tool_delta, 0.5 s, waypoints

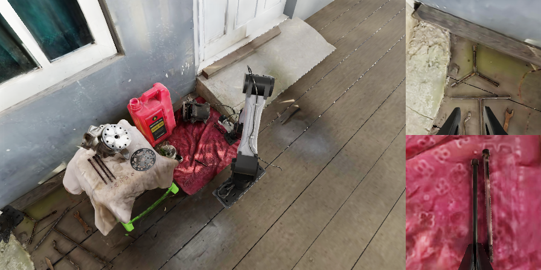R 121 1000 593, -32 88 35, 77 2 64, 5. L -695 833 144, -43 88 22, 47 1 88, 29. Camera 1014, -1 85 52, 100 1 0

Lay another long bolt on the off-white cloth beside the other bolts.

R514485442502498499495 L500500500500500500501
